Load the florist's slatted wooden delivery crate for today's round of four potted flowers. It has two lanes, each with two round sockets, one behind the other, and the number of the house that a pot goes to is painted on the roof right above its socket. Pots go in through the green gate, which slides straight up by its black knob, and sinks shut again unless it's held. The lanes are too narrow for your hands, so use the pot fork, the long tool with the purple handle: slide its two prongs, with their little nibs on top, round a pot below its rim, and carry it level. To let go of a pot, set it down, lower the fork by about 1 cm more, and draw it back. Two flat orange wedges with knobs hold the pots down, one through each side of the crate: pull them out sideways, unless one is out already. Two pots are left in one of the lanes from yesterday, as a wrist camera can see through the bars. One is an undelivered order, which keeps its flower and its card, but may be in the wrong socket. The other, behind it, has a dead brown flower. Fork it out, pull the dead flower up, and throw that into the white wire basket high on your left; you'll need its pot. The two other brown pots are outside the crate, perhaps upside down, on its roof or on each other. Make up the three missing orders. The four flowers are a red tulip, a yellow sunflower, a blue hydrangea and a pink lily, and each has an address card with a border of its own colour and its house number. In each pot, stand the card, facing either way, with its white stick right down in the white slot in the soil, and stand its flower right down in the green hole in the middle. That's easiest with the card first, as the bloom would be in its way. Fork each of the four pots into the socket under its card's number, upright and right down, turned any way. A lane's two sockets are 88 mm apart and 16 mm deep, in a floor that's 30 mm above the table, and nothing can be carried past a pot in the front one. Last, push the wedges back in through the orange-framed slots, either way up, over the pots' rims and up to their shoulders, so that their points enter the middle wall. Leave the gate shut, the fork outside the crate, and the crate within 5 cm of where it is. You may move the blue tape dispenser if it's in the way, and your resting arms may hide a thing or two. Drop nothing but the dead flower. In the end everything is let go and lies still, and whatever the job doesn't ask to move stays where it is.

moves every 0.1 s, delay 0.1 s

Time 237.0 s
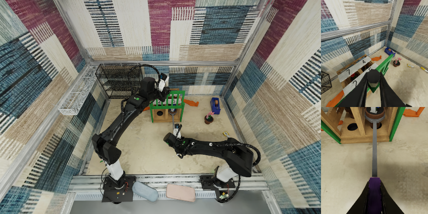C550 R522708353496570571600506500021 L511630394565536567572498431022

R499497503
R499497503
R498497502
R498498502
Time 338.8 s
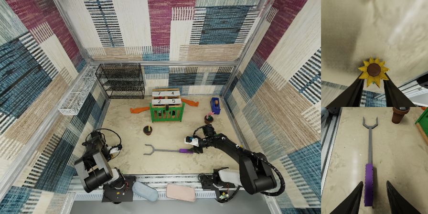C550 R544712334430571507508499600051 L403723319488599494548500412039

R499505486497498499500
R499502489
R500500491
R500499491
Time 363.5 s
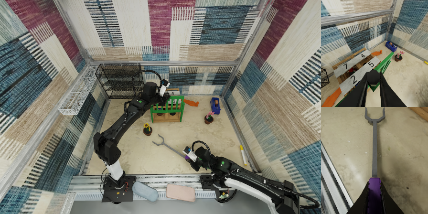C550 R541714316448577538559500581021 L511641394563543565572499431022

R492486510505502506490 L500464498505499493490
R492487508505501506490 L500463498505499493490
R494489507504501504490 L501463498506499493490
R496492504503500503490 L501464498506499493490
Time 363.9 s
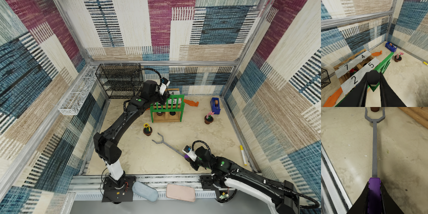C550 R540712318446574541560500580021 L511639394563543565572499431022

R498495502 L501466498506499493490
R499496501 L501468498506499493490
L500469499506499493490
L501469498506499493490
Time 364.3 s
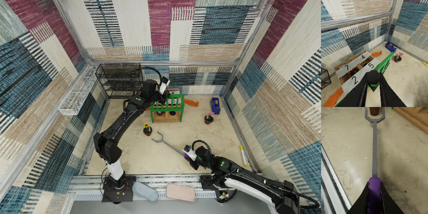C550 R539712318446573541560500580021 L511638394563543565572499431022

L501469498506499493490
L501470499506499493490
L501473499505499494490
L501477499505500494490
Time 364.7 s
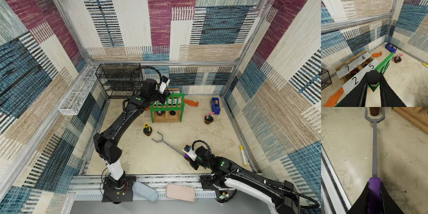C550 R539712318445573541560500580021 L511636394563542566572499431022

L501481499504500495490
L501485499503500495490
L501485499503500495490
L501486499503500496490
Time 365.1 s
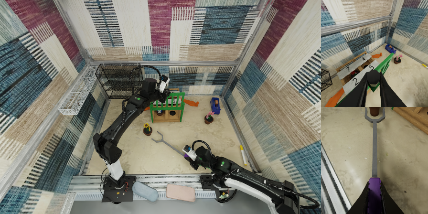C550 R539711318445573542560500580021 L511634394563540566572499431022

L501487499503500496490
L501489499502500497490
L501491499502500497490
L501495499
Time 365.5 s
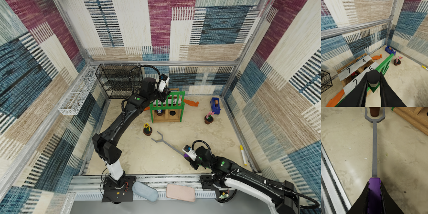C550 R539711318445573542560499580021 L511631394564537567573499431022

hold
L501503499
L501506499
L501507499
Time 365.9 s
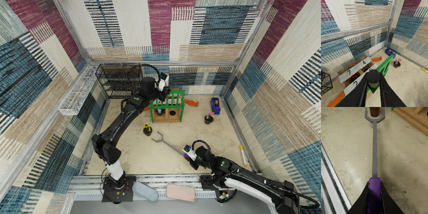C550 R539711318445573541560499580021 L511629394565534568573499431022

L500507499
L501507499
L501507499
L500507499
L500506499
R497504502 L501506499
R494507504500500501490 L501506499
R492508505 L500506499
R491510506 L501506499
R492512505 L500506499
R493514504501501502490 L500505499
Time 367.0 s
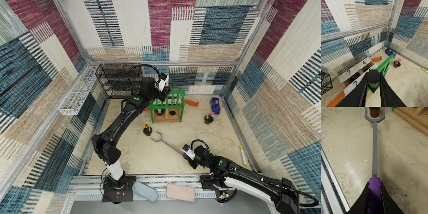C550 R537712320445572542560499580021 L511629394565534568573499431022

R494514504 L500505499
R494514503 L500505499
R492510505501501503490 L500505499
R490507507501501504490 L500505499
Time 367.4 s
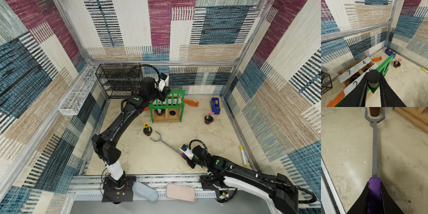C550 R535715321445572542560499580021 L511629394565534568573499431022

R489506507501501503490 L500504499
R489507506 L500504499
R487505507499500501490 L500504499
R487503509498501499490 L500504499
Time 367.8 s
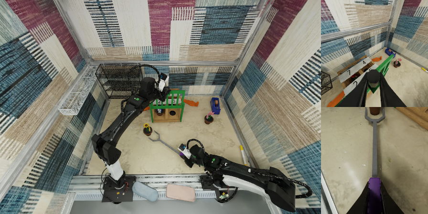C550 R533718323446573541560499580021 L511630394565534568573499431022

R482497513498501499490 L500504499
R478490517 L500504499
R476489518500501502490 L501504499
R479492516500501501490 L501504499
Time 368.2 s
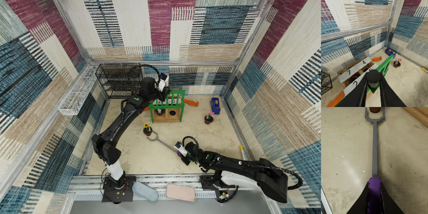C550 R527717327448576540560499580021 L511630394565534568573499431022

R485495511 L500504500
R488498509499501500490 L500504500
R490500507 L500503499
R490501508498501499490 L500504500
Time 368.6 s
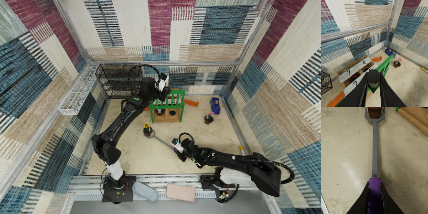C550 R523715330449576539560499580021 L511630394565534568573499431022

R493501506 L500504500
R494502505 L500503500
R495503504 L500503499
R495505504 L500503499
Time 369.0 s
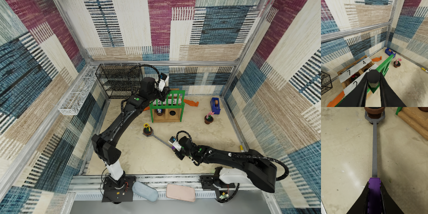C550 R520714332449577539560499580021 L511630394565534568573499431022

R493504505 L500503500
R494503504 L500503500
R496502503 L500503500
R498501502 L500503500
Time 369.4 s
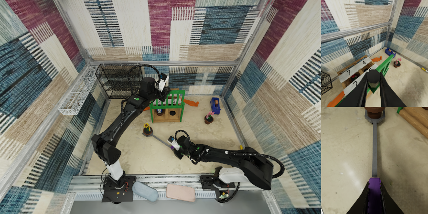C550 R519715333450578538560499580021 L511630394565534568573499431022

R498502501 L500503499
R498501501 L500503499
R498501502 L500503500
R498501501 L500503500
L500503500
L500503500
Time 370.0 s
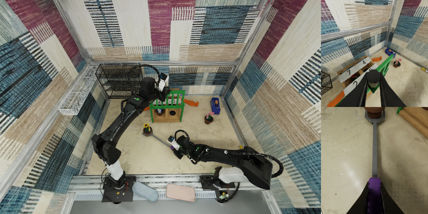C550 R518715334450577539561500580021 L511630394565534568573499431022

L500503499
L500502500
L500503500
L500503499
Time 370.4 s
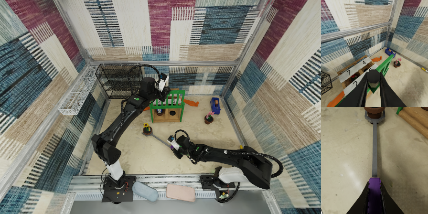C550 R518715334449577539561500579021 L511630394565534568573499431022

L500502499
R502498497 L500502499
R504495495501499501490 L500502500
R507491494502501502490 L500502500
R509487494503502503490 L500502499
R515489493503507503490
R520493494502512501490
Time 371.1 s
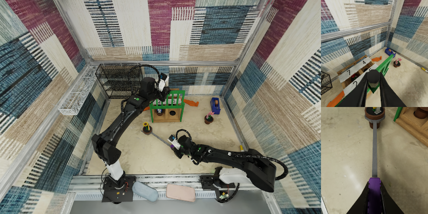C550 R519710334446573542563501578021 L511630394565535568573499431022

R519491490502517501490
R516487489502521502490
R517493486502524500490
R521500486501526498490
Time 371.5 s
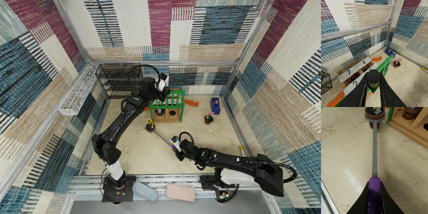C550 R520706329450571550572503569021 L511630394565535568573499431022

R523503489501528497490
R523500492501529498490
R520495497503530499490
R517492500504529499490
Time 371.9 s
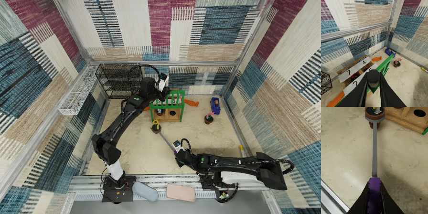C550 R523709322463574556585503553021 L511630394565535568573499431022

R516492504505523499490
R517493505505523498490
R517494505505523497490
R514493505505524496490
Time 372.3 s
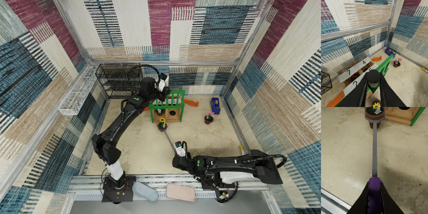C550 R524708321474574562594505535021 L511630394565535568573499431022

R515493507506525495490
R517492512507525495490
R518492514507525494490
R517493513507520494490
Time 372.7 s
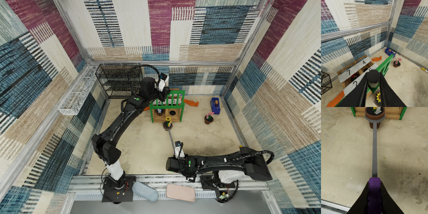C550 R522708321487576564599506513021 L511630394565535568573499431022

R516494511507515493490
R518494509507509492490
R519493508508505492490
R518492508508503492490
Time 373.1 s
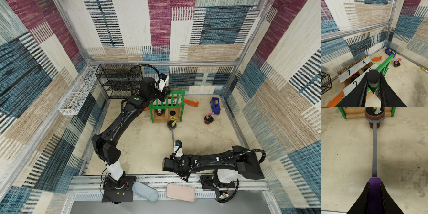C550 R522708321494577564600506502021 L511630394565535568573499431022

R517492508508502492490
R517492508508501491490
R515492508508501492490
R512493507507500493490
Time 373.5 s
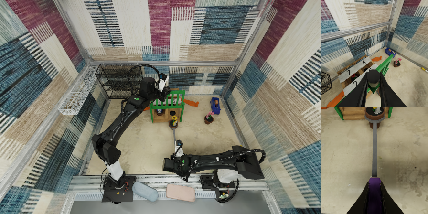C550 R524708322497575566600503501021 L511630394565535568573499431022

R508494505505500496490
R504496503503500498490
R501497501
R500498500
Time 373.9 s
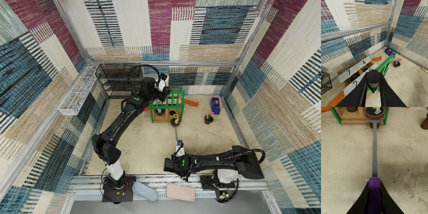C550 R526706324501572570600499500021 L511630394565535568573499431022

hold
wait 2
R496497505
R494495510500499500490
R493494512
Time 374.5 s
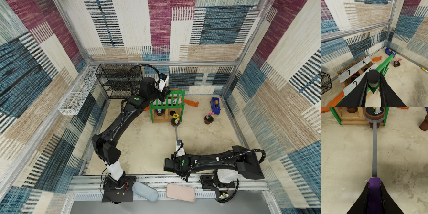C550 R526705325501572570600498501021 L511630394565535568573499431022

R493494514501499501490
R494497509
R495499504
R495499502
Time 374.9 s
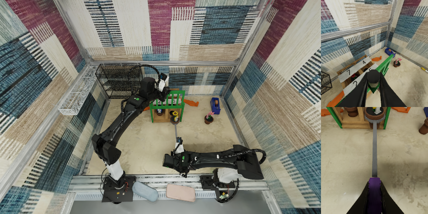C550 R525704328501571570600498501021 L511630394565535568573499431022

R495499501
R496499501
R496500501
R496500501
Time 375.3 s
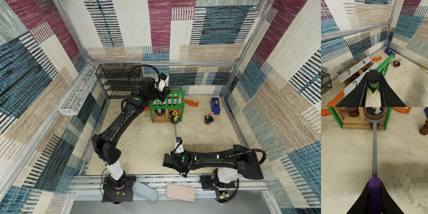C550 R525704328501571570600498501021 L511630394565535568573499431022

R498500501
R496500505499499501490
R495500509499499502490
R495501511
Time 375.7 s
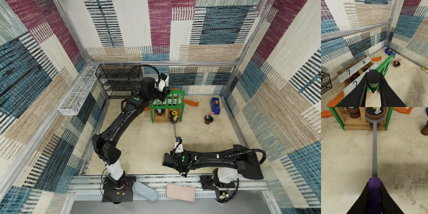C550 R524704330500571571600499501021 L511630394565535568573499431022

R495502510
R495503508498498501490
R495504508497498501490
R495505507497498500490
